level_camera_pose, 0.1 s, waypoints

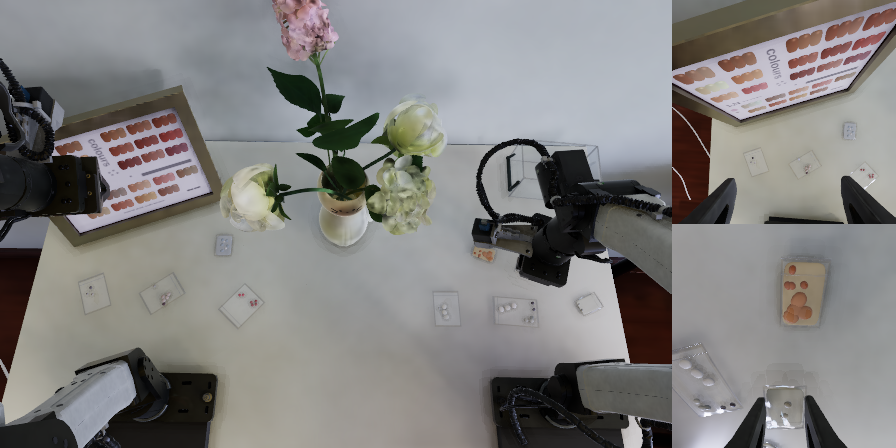R 319 756 228, 0 100 -1, 34 1 94, 27. L -344 560 269, -2 93 37, 100 -1 8, 75. Camera 791, 0 93 37, 100 0 0
R580689307500600499534501594027 L414640317498593537600499508075

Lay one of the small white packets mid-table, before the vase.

R554684289487599506538500593017 L403663308491594532597502523075
